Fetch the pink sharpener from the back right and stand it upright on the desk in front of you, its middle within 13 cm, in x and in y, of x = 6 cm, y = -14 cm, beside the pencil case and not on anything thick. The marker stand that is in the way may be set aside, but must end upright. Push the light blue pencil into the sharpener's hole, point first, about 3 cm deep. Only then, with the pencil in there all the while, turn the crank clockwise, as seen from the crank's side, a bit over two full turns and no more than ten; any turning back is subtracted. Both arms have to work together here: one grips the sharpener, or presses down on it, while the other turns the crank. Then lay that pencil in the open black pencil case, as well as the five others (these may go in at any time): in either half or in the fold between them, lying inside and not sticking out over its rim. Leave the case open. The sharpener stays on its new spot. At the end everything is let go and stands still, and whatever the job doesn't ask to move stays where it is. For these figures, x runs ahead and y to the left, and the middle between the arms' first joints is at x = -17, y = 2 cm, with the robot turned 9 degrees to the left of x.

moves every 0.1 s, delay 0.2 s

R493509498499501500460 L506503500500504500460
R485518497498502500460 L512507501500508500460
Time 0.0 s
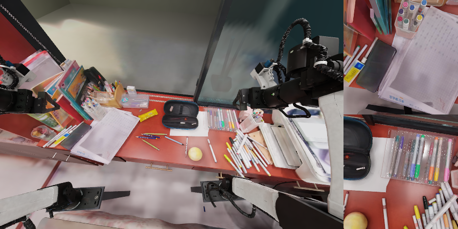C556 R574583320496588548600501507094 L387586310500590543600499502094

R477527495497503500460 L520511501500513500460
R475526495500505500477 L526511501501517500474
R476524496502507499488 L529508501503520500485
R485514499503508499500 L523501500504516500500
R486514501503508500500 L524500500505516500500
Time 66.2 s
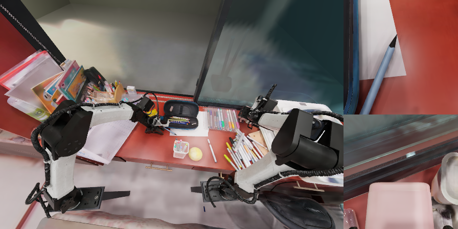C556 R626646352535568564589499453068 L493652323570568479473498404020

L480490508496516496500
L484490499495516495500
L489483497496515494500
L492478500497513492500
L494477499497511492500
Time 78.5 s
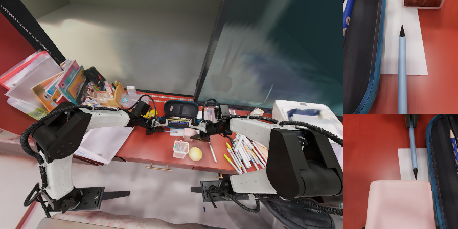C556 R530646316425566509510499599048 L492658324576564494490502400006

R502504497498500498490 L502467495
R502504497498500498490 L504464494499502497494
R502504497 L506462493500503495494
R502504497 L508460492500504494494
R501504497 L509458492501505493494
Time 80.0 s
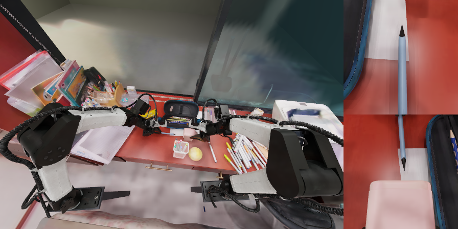C556 R530646316425566509510499599048 L488655320569572492493495400006

R501503497 L514463495503506489494
R501503497 L513471494501506490494
R501504497 L510482494499505492494
R501503497 L507490496498504494494
R501503497 L505493498499503496494
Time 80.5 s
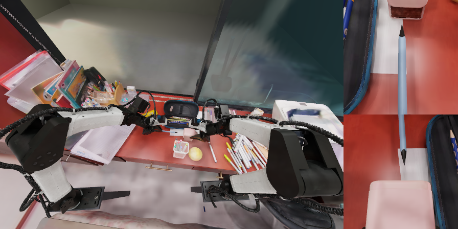C556 R530646316425566509510498599048 L490647319573568492489500401006

R501503497 L504495500500502497494
R501504497 L502498501
R501503497
R501504497 L500501502
R501503497 L500502502
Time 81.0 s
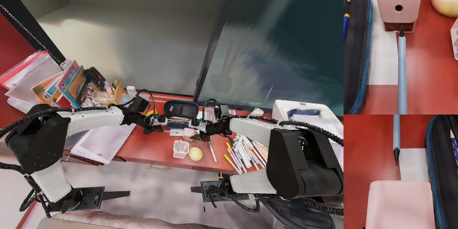C556 R530646316425566509510498599048 L492645318576564489486499401006

R501503497 L499502502
R501503497 L499503501
R501503497 L499503501
R501503497 L499503501
R501503497 L499503501
R501503497 L499503501
R501504497 L502502501
R501503497 L505502501
R501504497 L508502501
R501504497 L510503500
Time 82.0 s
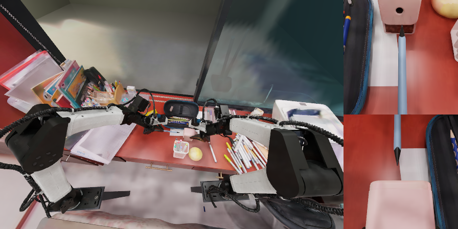C556 R530646316425566509510498599048 L492644319576564490486500401006

R501503497 L511505498
R501504497 L508508499498498502494
R501504497 L504510500497498503494
R501503497 L502511501498497503494
R501503497 L501511502498497503494
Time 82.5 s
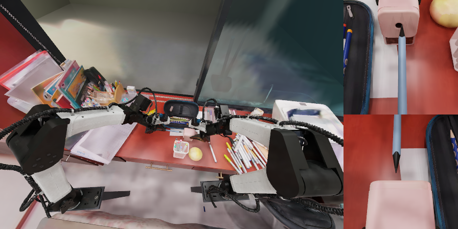C556 R530646316425566509510498599048 L495642318577563489485502401006

R501504497 L501511501498497503494
R501504497 L501511501498498503494
R501503497 L501510501499498503494
R501504497 L500507502
R501503497 L500502502
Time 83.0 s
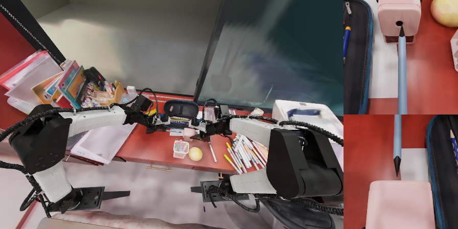C556 R530646316425566509510498599048 L496645318576564489486499401006

R501503497 L500500502
R501504497
R501504497
R501504497
R501504497
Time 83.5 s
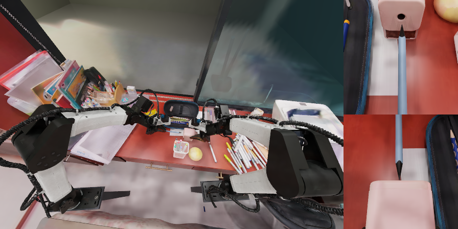C556 R530646316425566509510498599048 L496645318575565490487499401006

R501503497
R501503497
R501503497 L502499500
R501503497 L503499500
R501503497 L505499500500501499494
R501504497 L507499500
R501503497 L508499500500502499494
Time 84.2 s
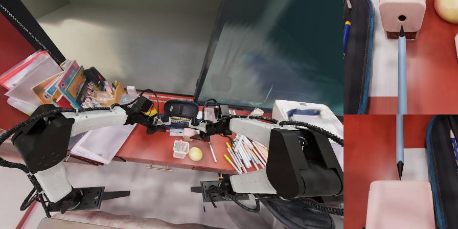C556 R530646316425566509510498599048 L496645319575565490487500401006

R501503497 L508500499
R501504497 L510499499
R501504497 L511499497
R501503497 L512500497
R501504497 L512500497499499500494
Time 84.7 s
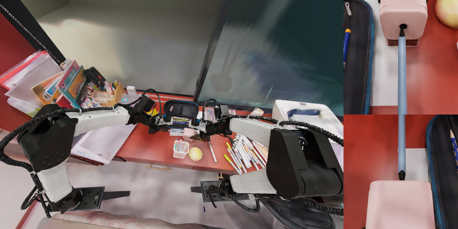C556 R530646316425566509510498599048 L499645319576564489485501401006

R501504497 L511500499
R501503497 L510500499
R501504497 L509500499
R501504497 L509500499
R501503497 L509500499499499501494
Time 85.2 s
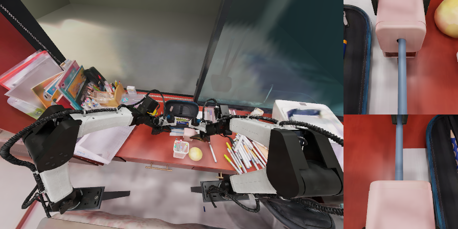C556 R530646316425566509510498599048 L503645318576564489486500401006

R501503497 L509500499
R501504497 L506500500
R501504497 L502500500
R501503497
R501503497
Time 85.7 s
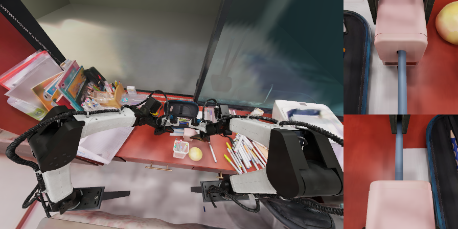C556 R530646316425566509510498599048 L506645317576565489486500401006

R501504497
R501504497
R501504497
R501504497
R501504497
R501503497
R501503497
R501504497
R501504497
R501504497498500498530 L500501499500500500540
R501504497498500498530 L500501499500500500540
R500500498499499500519 L500501499500500500540
R496490505503499503500 L500501499500500500538
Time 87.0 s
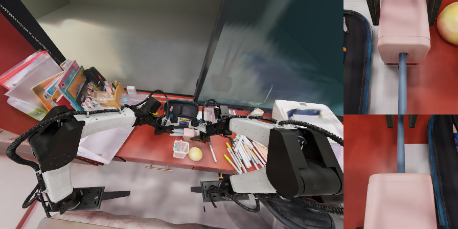C556 R531649314428569506511502599076 L506645318575565490487500401044

R498489506504499504500 L500501499500500500531
R500489507504500504500 L500501499500500500513
R508490506504500506500 L505501499500500499500
R515491505503500507500 L511500499
R521493505503500508500 L518500499500500497500
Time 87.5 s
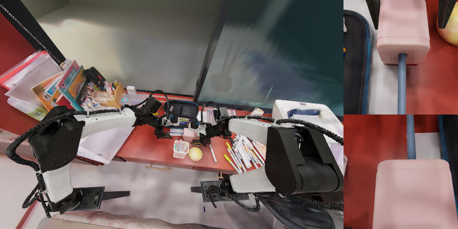C556 R532650313429570505509502600077 L506645317575565489487499401081

R521494504503499509500 L523499500501500496500
R520492504504499510500 L525497502501499495500
R521491504504499510500 L526494504502499495500
R520491503504498510500 L527493505502499494500
R519491503504498509500 L527493506502499494500
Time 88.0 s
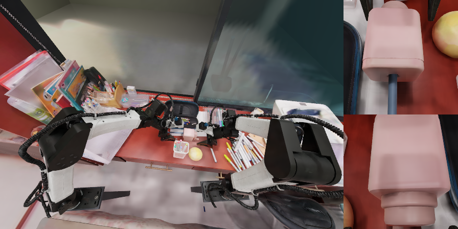C556 R542652312425566507511503599077 L513646315576563487485497401081

R512490502504498508500 L526495505502498495500
R506489502503499507500 L525495505502498495500
R500489503503500506500 L518495505502498496500
R499490505502501506500 L517495506503499496500
R499490506502502505500 L515496507503498496500
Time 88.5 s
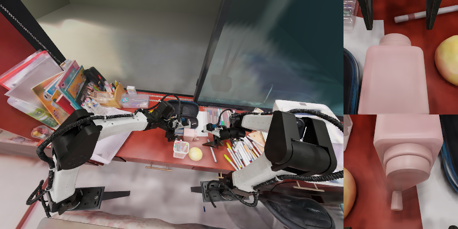C556 R548652312422563506508501600077 L522646314579560486485497401081

R500490506501502505500 L515497507503499496500
R500491506501502505460 L512501506503499497500
R500492505501502504460 L509502506503499497500
R499495503500501503460 L506503507503499497500
R499497501499501502474 L505502507503499497500
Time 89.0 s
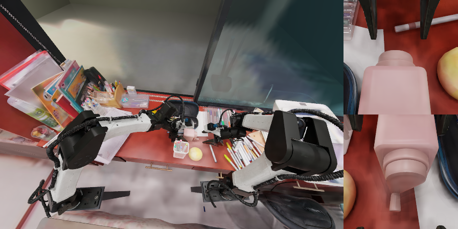C556 R548650313421560507509499600038 L526647314580559487485497401081

R500499501500501501485 L504501506503499497500
L503500505503499498500
L503500505502499498500
L502500505502499498460
L502500504502499498460
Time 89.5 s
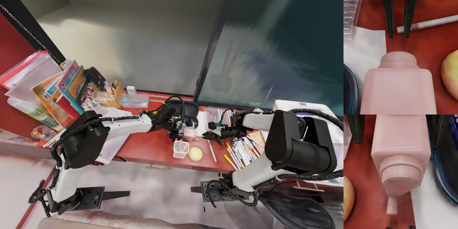C556 R548649313419559508510500600013 L527648314580558487486498401081

L502500504502499498474
L501501503502499499488
L501501502501499499488
L500501502501500500488
L499502501
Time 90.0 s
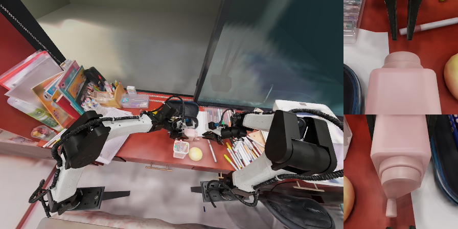C556 R548649313419559508510500600013 L527647315581557489487500401049

L499502500
L499503500
L499504500
L499504500
L499505500
L498505499
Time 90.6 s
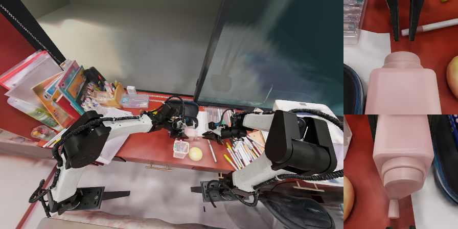C556 R548649313419559508510500600013 L528647316582557489487500401049

L498504499
L498505499
L498505499
L498504499
L498504499
L498504499
L498504499
L498504499
L498504499
L498504499
L498504499
L498504499
R499503503 L498504499
R499506507500499500500 L498504499
R497512514 L498504499
R496517520500497500500 L498504499
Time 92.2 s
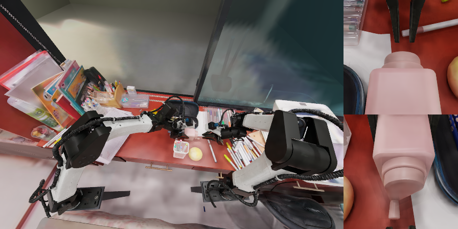C556 R548650314420559509510499599013 L528647316582557489486501401049

R494516522502497500500 L498504499
R491511521504497499500 L498504499
R488508515503498500500 L498504499
R485508512 L498504499
R488507509 L498503499
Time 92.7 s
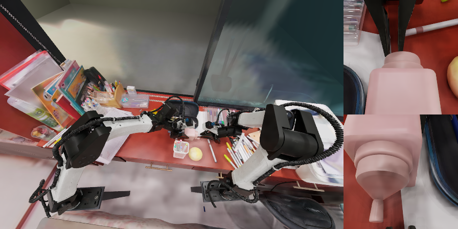C556 R546656317420559506509501600013 L528647316582557489486501401049

R490505506 L498503499
R493503503 L499503499
R494503501 L499503499
R493505489497500502500 L499503499
R493508477493501503500 L499503499
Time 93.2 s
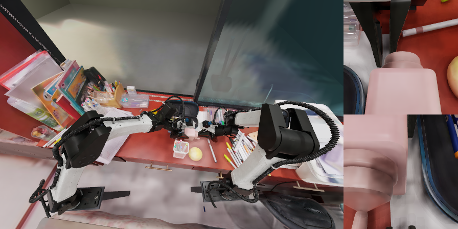C556 R544657320420560508509499600013 L528647316582556489486501401049

R492506469492501503500 L498503499
R495503469493501501500 L499503499
R498499468496501498500 L499503499
R499495470500500496500 L499503500
R500487476506500495500 L499502500
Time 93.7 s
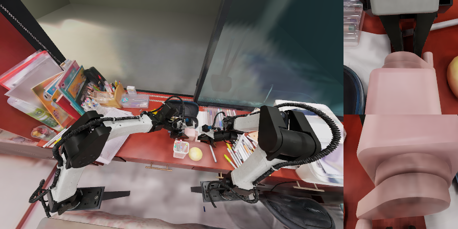C556 R541658309417555504510508599013 L528647316582556489486501401049

R502480484512501495500
R502473495518500494500
R502470502521500494500
R503465515523499494500
R504462523524498494500
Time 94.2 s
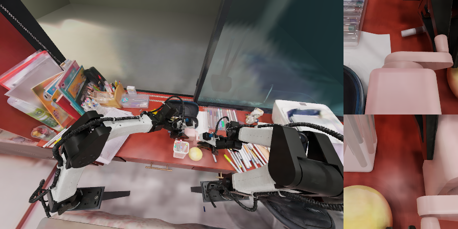C556 R540650303420558514511492599013 L528647316582556489486501401049

R504466528519498495500
R504467533516498496500
R503474535511498497500
R502481534508497497500
R502492534502497499500
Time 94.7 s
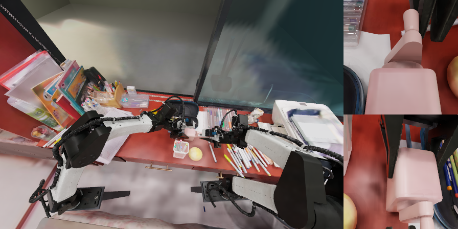C556 R542639312423558526509469595013 L528647316582556489486501401049

R503499534499498499500
R503507531497498500500
R502511528496498500500
R501518522493498500500
R500522517492498500500
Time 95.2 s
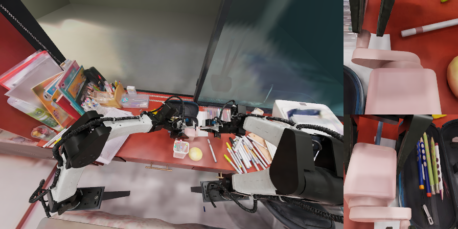C556 R543641323422558522509474596013 L528647316582556489486501401049

R500523509492499501500
R501520504493499500500
R501517503495500500500
R501511504497500499500
R501509502498500499500
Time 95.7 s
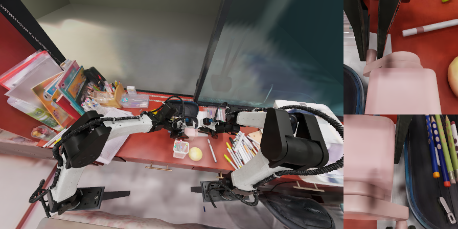C556 R543651323420558512509491599013 L528648316582557489487501401049

R501508501498500499500
R501509499498499500500
R501510497497499500500
R500510496497499500500
R500508496497499500500
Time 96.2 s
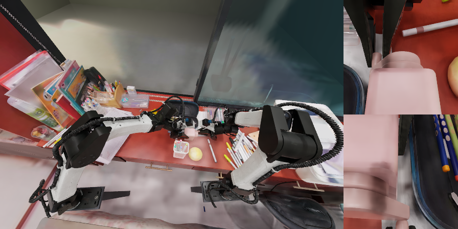C556 R543655321419558510509496600013 L528648316582557489487501401049

R499507495
R499507494497499500500
R499506495
R500505497
R500504497
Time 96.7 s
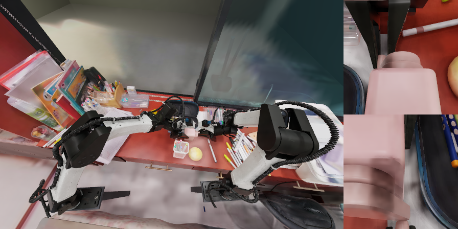C556 R542656320419558508509499600013 L528648316582557489487501401049

R500503498
R500503498
R500503498
R500503498
R500502499
hold
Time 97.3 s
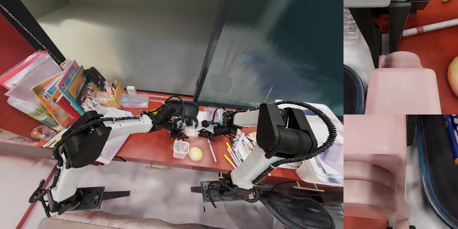C556 R542657320419558507509500600013 L528648316582557489486501401049

hold
hold
hold
R499503488496501500500
R499505477493501501500
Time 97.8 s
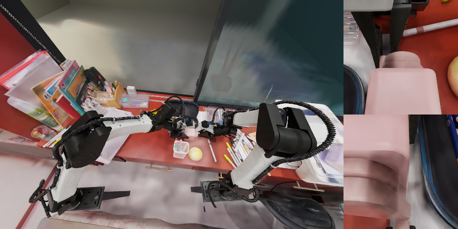C556 R542657320419558507508500600013 L528648316582557489486501401049

R497505468492502501500
R498503466493502500500
R499500465495502498500
R501496470499502496500
R502489476505502495500
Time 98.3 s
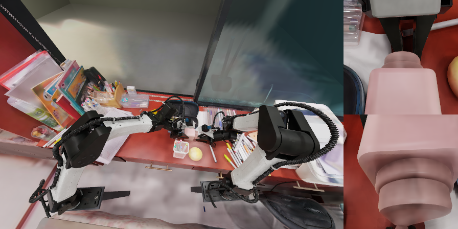C556 R540658310417555504509507599013 L528648316582556489486501401049

R502481482510502495500
R502473494516501495500
R502469501520501495500
R502464512522500495500
R502460519524500496500
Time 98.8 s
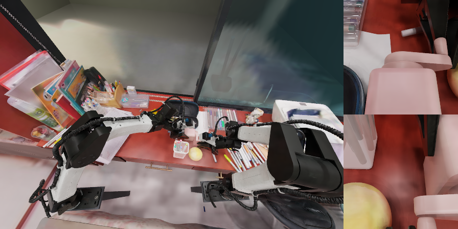C556 R540651303420559512510494599013 L528648316582556489486501401049

R502463525520499497500
R503465529517499497500
R503470534513499498500
R502475534510498499500
R501485534505498500500
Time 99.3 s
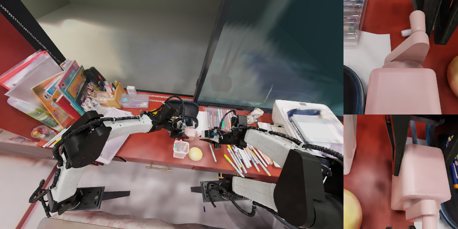C556 R542640311423559525508471595013 L528648316582556489486501401049

R501493533501498501500
R501501531499499501500
R501504530498499501500
R500511525495499502500
R501516522494499502500
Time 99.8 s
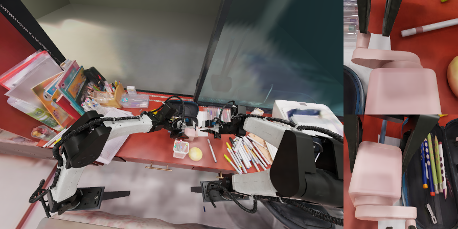C556 R543641321423559522507474596013 L528648316582556489486501401049

R500520512492500502500
R500517509494501502500
R501513509497501501500
R501510509499501501500
R502509509501501500500
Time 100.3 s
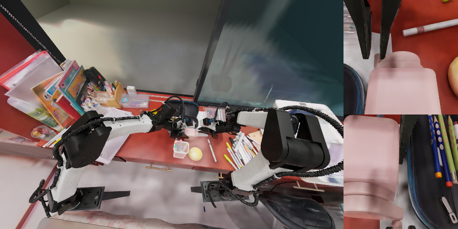C556 R543651322420559511507492599013 L528648316582557490487500401049

R502507508501501500500
R501505506
R501505504500501500500
R500505503
R500506501499501500500
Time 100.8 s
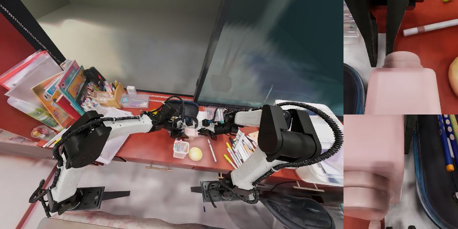C556 R543654321420559509507496600013 L528648316582557490487500401049

R500506501499500500500
R500505501
R500503502
R500500503
R500499503
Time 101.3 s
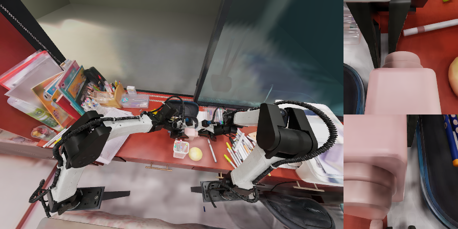C556 R543657320419559507507499600013 L528648316582557490487501401049

R501499503
R501499503
R500499503
R500499503
R500499502
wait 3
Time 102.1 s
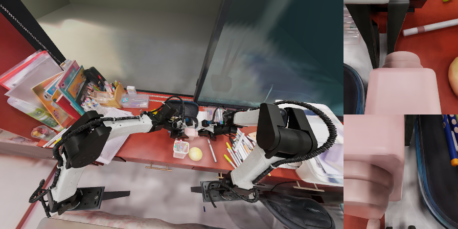C556 R543657321420559508507497600013 L528648316582557490487501401049

hold
R499504490496501501500
R499509479492502502500
R498509470490502502500
R497505467490502502500
R499502467493502500500
